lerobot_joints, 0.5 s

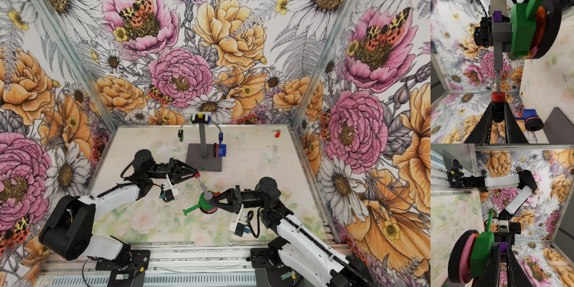R joints 29 48 22 25 -65 -90, 129 -59 254, -6 100 -1, 1 1 100, 11. L joints -24 84 41 40 69 91, 248 22 253, -5 -100 -1, 0 1 -100, 19. Camera -140 -58 887, 64 -1 -77, -1 -100 0
{"right_j1.pos": 29.4, "right_j2.pos": 48.3, "right_j3.pos": 21.8, "right_j4.pos": 25.0, "right_j5.pos": -64.6, "right_j6.pos": -90.1, "right_grip.pos": 12, "left_j1.pos": -23.6, "left_j2.pos": 83.5, "left_j3.pos": 40.8, "left_j4.pos": 40.3, "left_j5.pos": 68.9, "left_j6.pos": 91.2, "left_grip.pos": 20}

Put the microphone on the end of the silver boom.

{"right_j1.pos": 29.1, "right_j2.pos": 49.0, "right_j3.pos": 21.6, "right_j4.pos": 26.6, "right_j5.pos": -66.3, "right_j6.pos": -89.6, "right_grip.pos": 0, "left_j1.pos": -22.2, "left_j2.pos": 83.6, "left_j3.pos": 40.8, "left_j4.pos": 39.7, "left_j5.pos": 68.9, "left_j6.pos": 91.0, "left_grip.pos": 41}
